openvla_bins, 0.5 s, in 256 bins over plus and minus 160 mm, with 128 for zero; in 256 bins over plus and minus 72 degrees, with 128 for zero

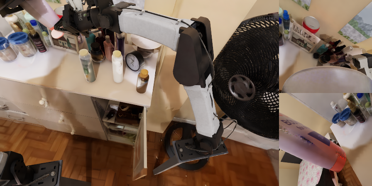R -281 -225 477, -97 8 23, 23 -1 97, 0. L -336 -283 422, 16 -35 92, 91 -32 -28, 72. Camera 557, 9 -57 -82

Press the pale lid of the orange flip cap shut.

140 134 130 128 127 128 0 125 128 128 128 128 128 85
